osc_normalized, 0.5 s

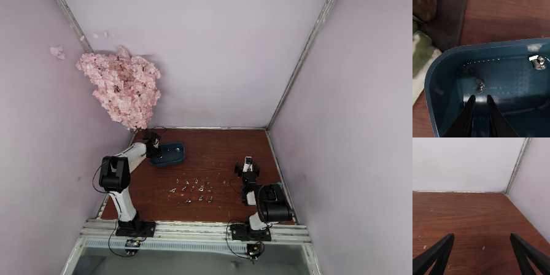R 363 -318 111, 97 -13 -22, -12 -99 7, 93. L 444 281 57, 32 -2 -95, 11 -99 6, 21. Camera -101 -86 930, 63 3 -77, 3 -100 -1

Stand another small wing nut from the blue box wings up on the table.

[0.000, 0.000, 0.000, 0.000, 0.000, 0.000, -0.99, 0.016, 0.000, -0.080, -0.007, 0.004, 0.007, 0.55]
